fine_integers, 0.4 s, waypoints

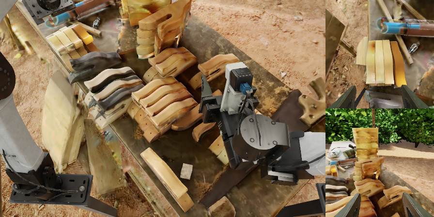R 206 -8 240, 98 19 -1, 19 -98 2, 62. L 459 448 196, 42 37 -83, 64 -77 -2, 69. Camera -97 95 657, 47 3 -88, 4 -100 -2
20551,-780,24048,-21345,-2199,-21267,6222,45851,44822,19577,-26535,-9449,-7913,6877

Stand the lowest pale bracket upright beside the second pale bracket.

20541,-765,24035,-21344,-2199,-21265,6292,44947,44405,19294,-26870,-9230,-7642,6976
